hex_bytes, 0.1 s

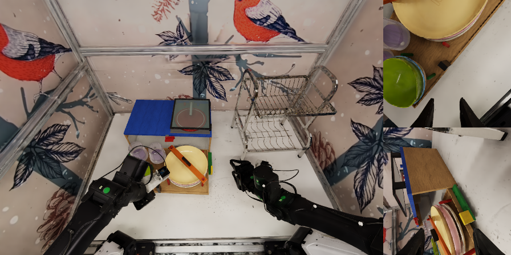R 174 674 339, -43 44 79, 22 90 -38, 57. L -166 638 231, 14 92 37, 58 23 -78, 31. Camera 797, -1 77 64, 100 1 0

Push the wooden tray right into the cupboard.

8008008008008008005B381082680A83C850736A59
